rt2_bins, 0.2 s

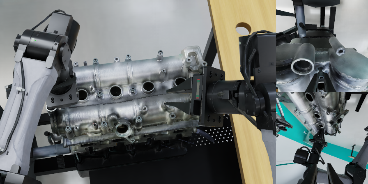R 289 -78 364, 28 74 -61, -93 7 -35, 19. L 366 157 209, 9 1 -100, 98 19 9, 12. Camera 0 2 987, 44 -2 -90, -1 -100 1

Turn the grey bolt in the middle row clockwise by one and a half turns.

0 128 128 128 128 128 128 199 128 128 128 134 130 65 236
